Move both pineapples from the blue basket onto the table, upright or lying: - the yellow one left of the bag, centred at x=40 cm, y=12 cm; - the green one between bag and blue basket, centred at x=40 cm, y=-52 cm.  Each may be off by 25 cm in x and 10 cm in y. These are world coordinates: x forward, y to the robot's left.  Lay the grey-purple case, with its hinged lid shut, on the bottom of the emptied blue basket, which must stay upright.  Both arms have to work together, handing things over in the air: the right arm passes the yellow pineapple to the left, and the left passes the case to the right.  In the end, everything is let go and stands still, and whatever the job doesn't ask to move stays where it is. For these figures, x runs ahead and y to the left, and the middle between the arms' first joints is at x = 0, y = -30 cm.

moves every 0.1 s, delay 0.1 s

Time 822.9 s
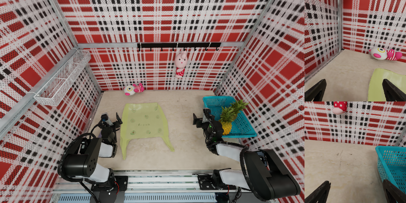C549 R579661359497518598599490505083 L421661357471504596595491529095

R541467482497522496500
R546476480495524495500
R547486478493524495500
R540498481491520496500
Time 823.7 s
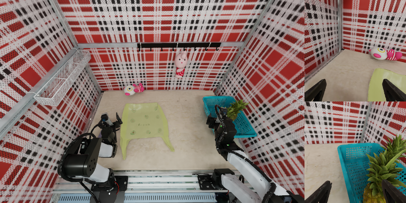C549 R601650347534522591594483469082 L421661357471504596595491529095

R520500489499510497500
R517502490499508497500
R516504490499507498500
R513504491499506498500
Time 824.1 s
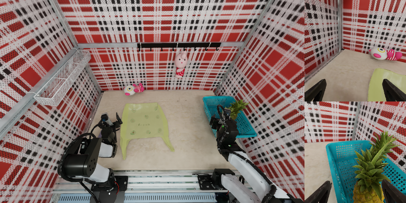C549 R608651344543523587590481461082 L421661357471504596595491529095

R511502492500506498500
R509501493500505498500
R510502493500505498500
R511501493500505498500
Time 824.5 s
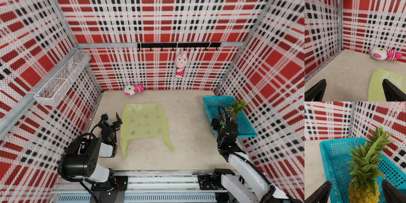C549 R610653343547524585588480457082 L421661357471504596595491529095

R509500494500504498500
R506497496501503498500
R504497497501502498500
R503497497
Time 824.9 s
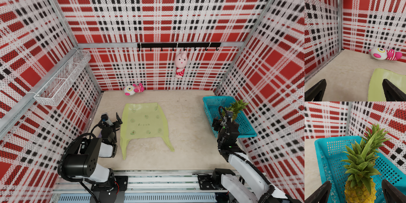C549 R612654342549525583587478455082 L421661357471504596595491529095

R503497498
R503496498
R503496498
R503496498
R503496498
R503496498
R502496498
R501496499
R501497500
hold
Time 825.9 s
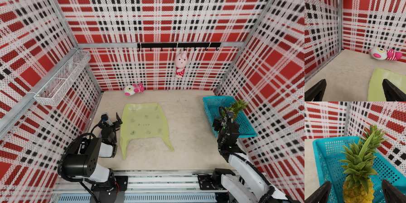C549 R612653341550524583586478454082 L421661357471504596595491529095

hold
R503499504
R506500509
R514502520
R517501530501499501500
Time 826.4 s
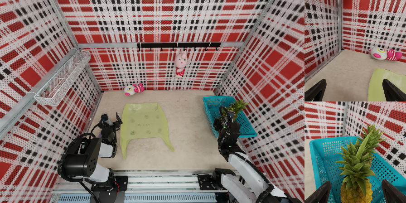C549 R615655342553525581584476452082 L421661357471504596595491529095

R512493527503498501500
R509483529507497500500
R508480528508496500500
R510486529506496500500
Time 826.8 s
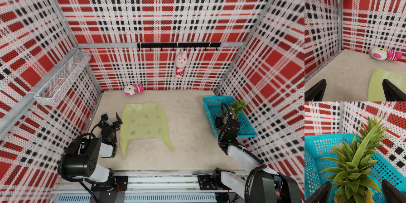C549 R620658348554527580584477451082 L421661357471504596595491529095

R509489525504497500500
R505489522504497500500
R503488520504497499500
R504489518504497499500
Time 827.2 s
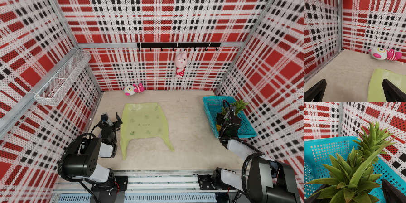C549 R624657353554526580584477451082 L421661357471504596595491529095

R504491516503497500500
R504491516503497500500
R503491516503497500500
R501492515503497500500
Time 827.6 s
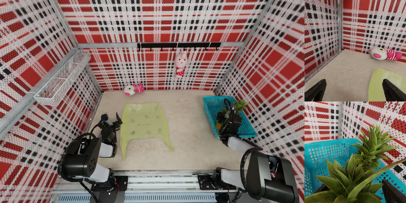C549 R626657356554525580584478451082 L421661357471504596595491529095

R501493513503497500500
R500492511503498500500
R499491510503498500500
R498491509502498500500
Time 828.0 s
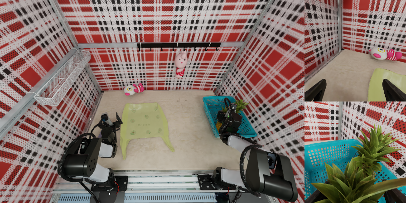C549 R627657357553525581584478451082 L421661357471504596595491529095

R498492508502498500500
R498493508
R498494508
R498494508
R498494508
R498494508
R498494508
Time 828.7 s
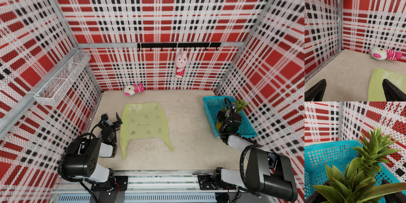C549 R627656358554525581584478451082 L421661357471504596595491529095

R499495506
R499497504
R499499502
hold
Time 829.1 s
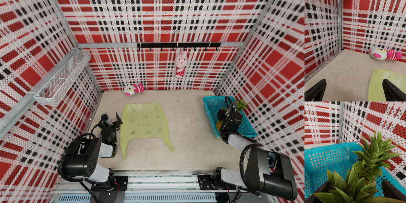C549 R627655359553523582585479451082 L421661357471504596595491529095

hold
R499500501500499500460
R499500501500499500460
R500500501500499500460
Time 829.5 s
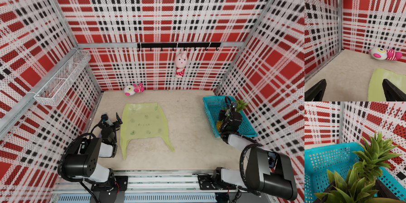C549 R627655359552524582585479452042 L421661357471504596595491529095

R500500501500500500460
R500500500500500500467
R500499500500500500472
R501499500500500500473
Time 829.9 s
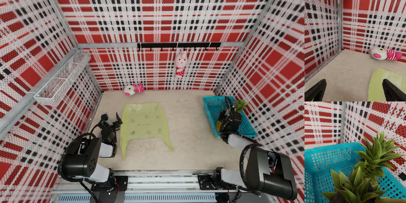C549 R626655360551524583586479453028 L421661357471504596595491529095

R500499500500500500473
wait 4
R501493500
R501487500
R501472501
R501457501
R501455500503501499490
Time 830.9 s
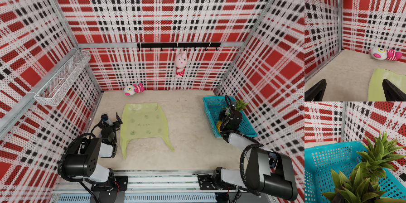C549 R626655360550530581586478455028 L421661357471504596595491529095

R501441501507500498490
R502429503511499497490
R502419504512498497490
R502427503514498496490
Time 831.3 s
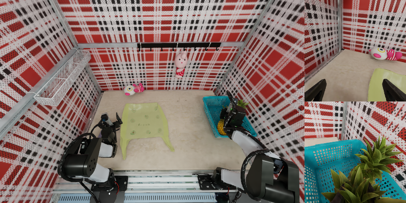C549 R626648360548536580587477457028 L421661357471504596595491529095

R501427502513495496490 L503499500500502500500
R500428502511492496490 L505498500500503501500
R500427502510490496490 L506498500500504501500
R496417503513485495490 L513495500500509501500
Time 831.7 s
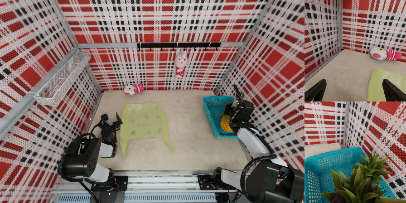C549 R627639361545536582589479460028 L421661357472504596595491528095

R494428501513487495490 L512495500500508501500
R490427501513483495490 L518492500500512502500
R489436500512485494490 L516495500499510502500
R480434500512480494490 L524494500499516504500
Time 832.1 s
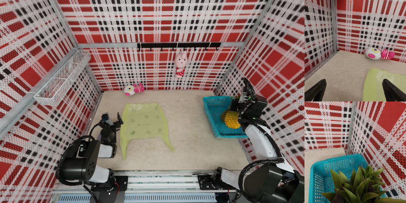C549 R628628362533536587594483471028 L425658357481502598598491520095

R471433500513477494490 L532492500499521505500
R458438499513473494490 L538491500499525506500
R449444497514472494490 L541490499498527506500
R455450495514477494490 L533493500498522505500
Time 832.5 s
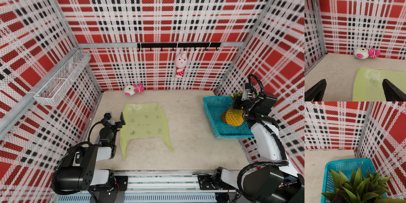C549 R622622362517536592598485488028 L433655357497501600600494503095

R453453493514478494490 L532493501498522505500
R449455494515477494490 L531490503499522504500
R453456494515479494490 L528488503500520504500
R450458493515478495490 L529484502502520504500
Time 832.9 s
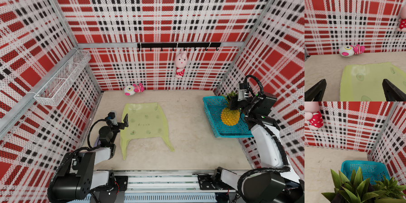C549 R608620362495535593599487510028 L443654357521504598598497479095

R449462493515478495490 L531484501502522504500
R454464493514480495490 L528484501503520504500
R452467492514479496490 L529482501503520504500
R451469490513478496490 L530482500504521504500
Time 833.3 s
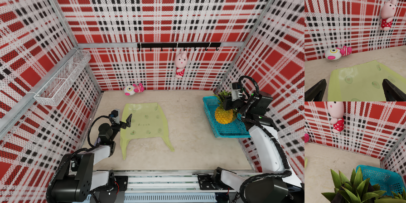C549 R595618361478533592595488527028 L452651357539504592592499461095

R455470490513480496490 L527483500504519503500
R452471490513478497490 L530483499504521503500
R450472489514477498490 L532485499503522504500
R455473490514479498490 L529488500502520504500
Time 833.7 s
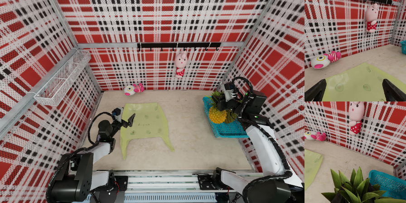C549 R583618360461533586589489545028 L459647357555502584584503445095

R453476490514478498490 L530488499502521504500
R453478491514477498490 L533490498502523504500
R457479493514479498490 L530491498501521503500
R455481494513478499490 L531490498502521503500
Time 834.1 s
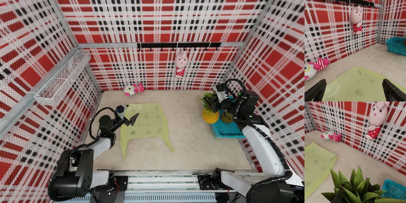C549 R571619358447532579580489559028 L466644357568502573573506432095

R454483494513478500490 L532489497502522503500
R458482495514480500490 L529489497502520503500
R456481494514478501490 L529489497503521503500
R455481493515477501490 L530489496503522502500
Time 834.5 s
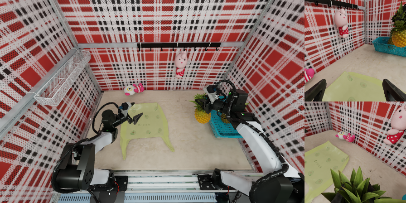C549 R559621357433532567568491572028 L474641357581502559559510420095

R459481494514479501490 L528491497502520502500
R456480493515478502490 L529490496502521502500
R454477492515477503490 L529489495503522502500
R458473492516478503490 L526490496503520501500
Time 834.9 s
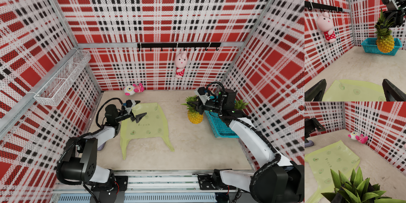C549 R546627356421532552553492585028 L484637357592501540540513409095

R456472492516477504490 L527491495502520501500
R455469492517476505490 L528491495502521502500
R459467493517478505490 L526490496502520502500
R458468491516477506490 L523491496502518502500
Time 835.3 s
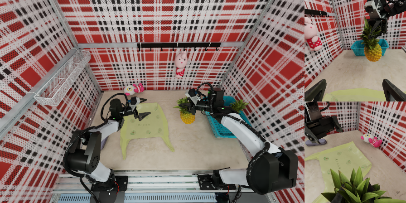C549 R535630356413532538538493592027 L491634356597501524524516404095

R460469490515478506490 L519495495501516501500
R462470490515479506490 L518497496500515501500
R471470490514483506490 L513498497500511501500
R476471490513485506490 L510498498500509501500
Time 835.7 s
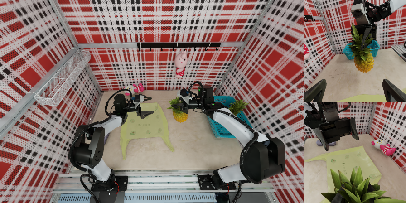C549 R524631355408530524522492597027 L497632355600501510509519402095

R480471491513486507490 L507497498500507501500
R479471492512486507490 L507498499500506501500
R481472491512487507490 L506499500499505501500
R482471491512488506490 L506499500499504501500
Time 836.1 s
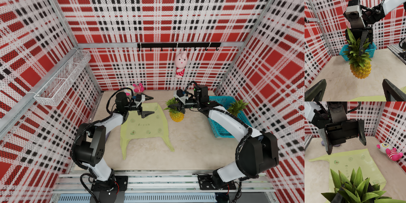C549 R518632355406529516514492599027 L499631355600502504504520402095

R486469491512489506490 L505499500499504501500
R486469491512489507490 L504500500499503500500
R486471490511489507490 L503500501
R486473490509489506490 L503500501
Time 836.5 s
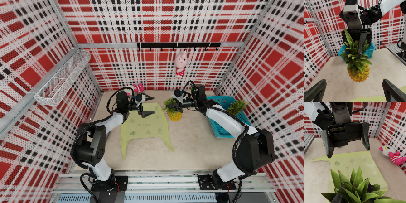C549 R515631355405529512510490599027 L499631355600502503502520402095

R488473491510490506490 L503499501
R491471491510491506490 L503499500
R494471490510492506490 L503499500
R494471491509493507490 L503499500
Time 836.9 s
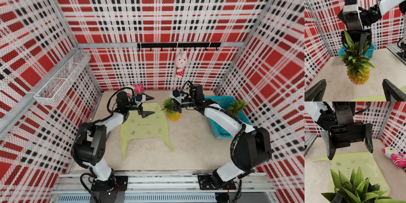C549 R514632355405529510507490599027 L499632355600502503502521402095

R494471491509493507490 L503499500
R495471491509493507490 L503499500
R495471491509493507490 L502499501
R494471491509493506490 L501498501
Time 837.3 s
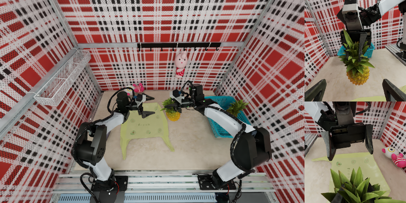C549 R514632355405529510507490599027 L500632355600502502501520402095

R495471492509493506490 L500498501
R495471492509493506490
R495472492509493507490
R495472491509493507490
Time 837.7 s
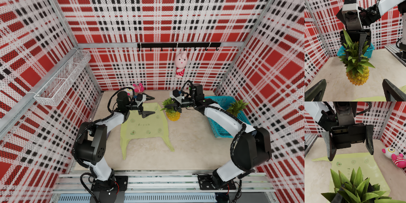C549 R514631355405529509507489599027 L500631355600502501501520402095

R495473491509493506490
R495473492509494506490
R495473492509494506490
R495473492509494506490
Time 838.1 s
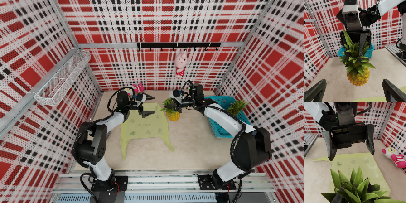C549 R514631355405528509506489599027 L500631355600502501500520402095

R495473492509494506490
R495473492509494506490 L505501500
R495474493509494506490 L510501500
R496476494508495505490 L522501500
R498481496507497504490 L531500501
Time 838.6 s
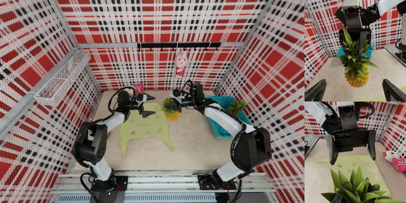C549 R513629354404526507503487599027 L502631354600502499499520402095

R500487497505498503490 L537500503
R500490497504499502490 L538500505500497501500
R500491497503499501490 L526501506500496501500
R501492497503500501490 L522501507500495501500
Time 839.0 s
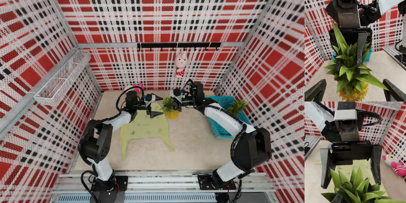C549 R512627353403524506502485599027 L514631353600502496496519402095

R501492497503500501490 L519502507500495500500
R501492497503500501490 L520502507501496500500
R501492497503500501490 L519502505501497500500
R501492497503500501490 L515500504501497500500
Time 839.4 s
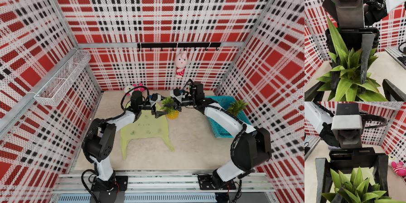C549 R512627353403524506502485599027 L521632353600503497497518402095

R501492497503500501490 L511499505502497500500
R501492497 L510499505502497500500
R501493497 L510500504502497500500
R500495498 L510501503
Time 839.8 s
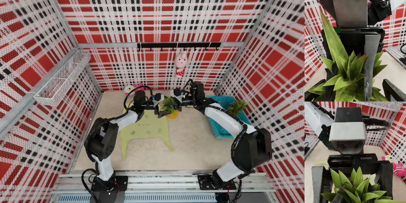C549 R512626353403523506502483599027 L525631354600503498498518402095

L508501503
L506500504
L505500504
L503500503
